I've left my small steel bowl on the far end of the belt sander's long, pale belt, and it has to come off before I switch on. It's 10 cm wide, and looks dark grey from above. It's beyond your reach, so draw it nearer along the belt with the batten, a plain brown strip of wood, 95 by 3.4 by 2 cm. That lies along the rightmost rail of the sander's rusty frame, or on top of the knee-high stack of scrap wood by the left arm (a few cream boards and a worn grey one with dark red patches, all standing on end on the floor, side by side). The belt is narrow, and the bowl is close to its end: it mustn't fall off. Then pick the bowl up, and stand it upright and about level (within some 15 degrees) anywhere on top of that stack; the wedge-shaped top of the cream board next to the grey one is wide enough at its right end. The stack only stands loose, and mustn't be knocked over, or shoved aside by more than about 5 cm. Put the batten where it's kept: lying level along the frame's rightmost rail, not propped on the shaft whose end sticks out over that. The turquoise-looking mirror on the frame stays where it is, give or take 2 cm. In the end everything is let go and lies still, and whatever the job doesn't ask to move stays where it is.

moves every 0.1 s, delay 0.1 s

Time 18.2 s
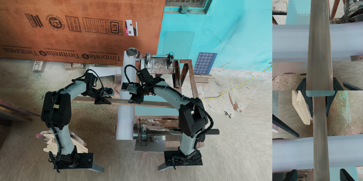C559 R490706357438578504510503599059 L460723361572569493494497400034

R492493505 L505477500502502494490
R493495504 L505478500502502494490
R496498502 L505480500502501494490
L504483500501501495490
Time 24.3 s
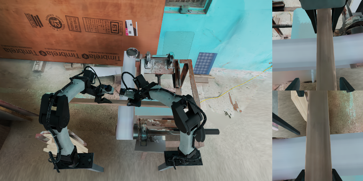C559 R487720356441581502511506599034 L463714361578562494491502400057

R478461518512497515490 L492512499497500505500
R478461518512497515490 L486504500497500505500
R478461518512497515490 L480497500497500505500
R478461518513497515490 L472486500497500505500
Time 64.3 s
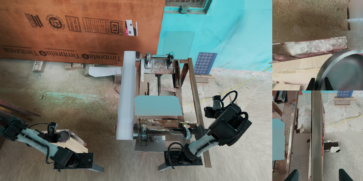C559 R625736353504574567600501493056 L350808326517590540599485493013

L507502496499500496490
L502499499
hold
hold
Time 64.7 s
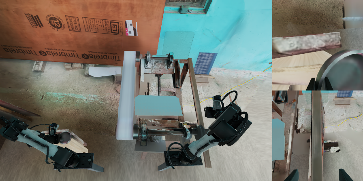C559 R625736353504574567600501493056 L352809325521590538598480494013

L500501501
L500503501
L500504501
L500505500
L500506500
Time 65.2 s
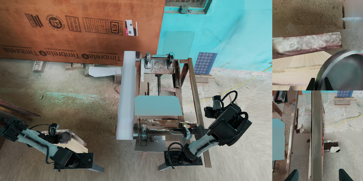C559 R625736353504574567600501493056 L352810325521590539598480494013

L500506501
L499506501
L499506501
L500500500500500500490
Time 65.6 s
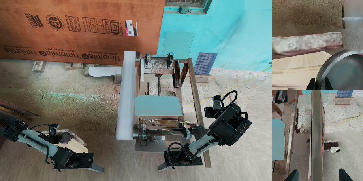C559 R625736353504574567600501493056 L352811325522590538598479494013

hold
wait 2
L500500500500500500518
L500500500500500500518
L500500500500500500515
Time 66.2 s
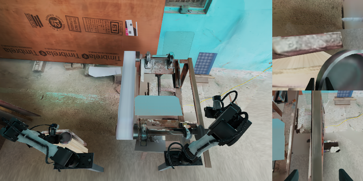C559 R625736353504574567600501493056 L352811325522589539597479494022

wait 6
L500499499
L499492498
L499485497
L498474495
L495463495
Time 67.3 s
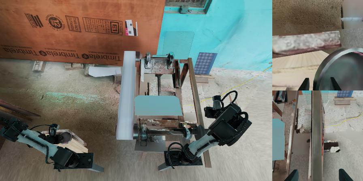C559 R625736353504574567600501493056 L354810324523589538597477494029

L489450498
L489443499
L493436498
L497433497
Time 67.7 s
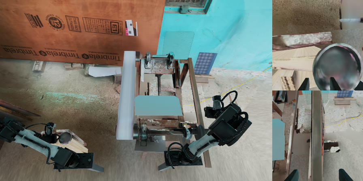C559 R625736353504574567600501493056 L351797323522589539598479494029

L500433496
L502434495
L505448494
L507461493498500497500
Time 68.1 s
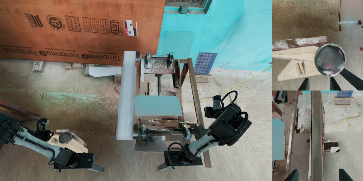C559 R625736353504574567600501493056 L348777324520589540598481493029

L509479494498500497500
L509489494498500497500
L506492495
L503492497
